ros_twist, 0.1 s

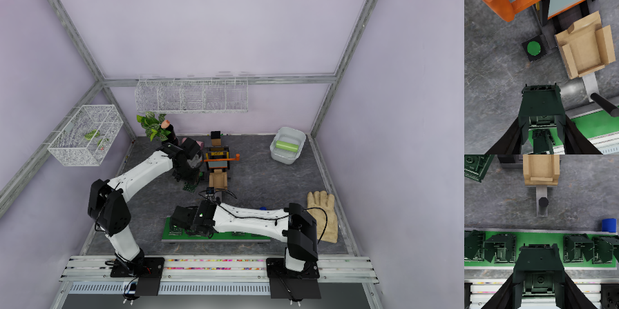R 147 2 159, 46 0 -89, 4 -100 2, 46. L 328 117 142, 18 -5 -98, -35 -94 -2, 46. Camera -128 -87 884, 63 2 -77, 1 -100 -2

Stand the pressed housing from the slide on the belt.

right_twist: {linear: {x: 0.003, y: -0.006, z: -0.109}, angular: {x: -0.05, y: 0.01, z: -0.01}}
right_gripper: {position: 0.000}
left_twist: {linear: {x: 0.090, y: -0.202, z: -0.021}, angular: {x: 0.05, y: 0.02, z: 0.56}}
left_gripper: {position: 0.000}
